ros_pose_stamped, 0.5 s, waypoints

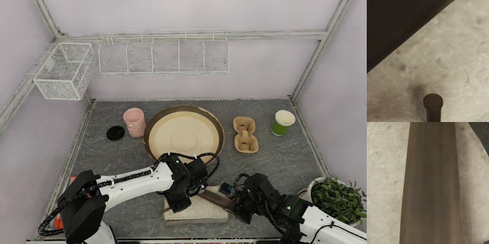R 139 -110 86, 27 60 -76, 91 -42 0, 31. L 142 75 93, -4 4 -100, -90 -43 2, 9. Camera -115 37 877, 63 1 -78, -1 -100 -2
right_pose: {position: {x: 0.1387, y: -0.1102, z: 0.0863}, orientation: {x: -0.789, y: -0.505, z: -0.294, w: 0.189}}
right_gripper: {position: 0.0309}
left_pose: {position: {x: 0.1419, y: 0.0748, z: 0.0926}, orientation: {x: -0.847, y: 0.532, z: 0.025, w: 0.005}}
left_gripper: {position: 0.0088}

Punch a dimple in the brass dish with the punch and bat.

right_gripper: {position: 0.0000}
left_pose: {position: {x: 0.1475, y: 0.0625, z: 0.0964}, orientation: {x: -0.845, y: 0.534, z: 0.007, w: 0.002}}
left_gripper: {position: 0.0000}
